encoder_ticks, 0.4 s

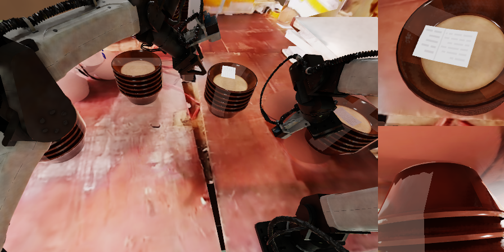R joints -9 82 48 -42 42 -104, 245 -465 98, 7 -69 -72, 100 2 8, 64. L joints -37 143 145 -50 32 48, 443 -132 185, 14 -77 -63, -97 1 -23, 58. Camera -15 -14 465, 62 -14 -78, -13 -99 7
1944,2977,2594,1566,2530,867,64,1631,3675,3701,1481,2415,2590,58

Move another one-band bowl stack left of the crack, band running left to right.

1960,2946,2568,1543,2504,861,64,1631,3675,3701,1481,2415,2590,58
